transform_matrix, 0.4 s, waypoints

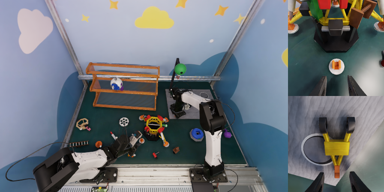R 386 -180 27, 1 -2 -100, -91 -41 0, 42. L 178 95 45, 53 -62 -59, -76 -65 -1, 37. Camera -138 74 882, 64 -2 -77, 0 -100 2
right matrix: 0.407 -0.913 0.009 0.386 -0.913 -0.407 -0.015 -0.180 0.017 -0.002 -1.000 0.027; gripper: 0.042
left matrix: 0.375 -0.762 0.528 0.178 -0.450 -0.648 -0.615 0.095 0.811 -0.006 -0.586 0.045; gripper: 0.037

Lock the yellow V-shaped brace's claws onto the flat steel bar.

right matrix: 0.407 -0.913 0.016 0.387 -0.913 -0.407 -0.024 -0.182 0.029 -0.005 -1.000 0.023
left matrix: 0.375 -0.763 0.527 0.178 -0.450 -0.647 -0.616 0.095 0.810 -0.006 -0.586 0.045; gripper: 0.038
